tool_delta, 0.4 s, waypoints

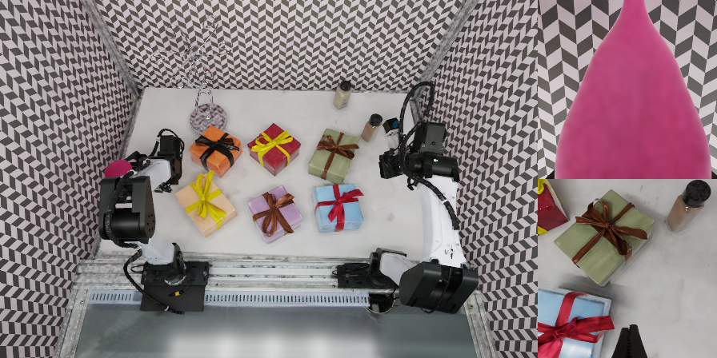R 327 772 463, -17 80 57, 96 0 29, 0. L -453 856 458, -97 24 5, -5 1 -100, 81. Camera 1004, 0 89 46, 100 0 0

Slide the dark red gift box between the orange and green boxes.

R500500500 L501500500500501500513
